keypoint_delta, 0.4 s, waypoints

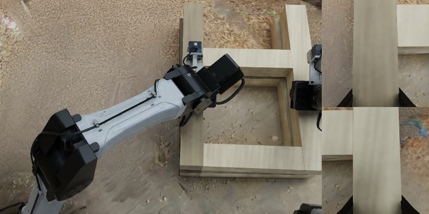R 337 758 321, 3 88 47, 100 -1 -5, 55. L 56 754 333, 2 88 48, 100 0 -5, 53. Camera 859, -3 93 36, 100 3 0

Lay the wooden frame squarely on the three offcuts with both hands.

R498501499535499497454501502 L497503496453503499535502494
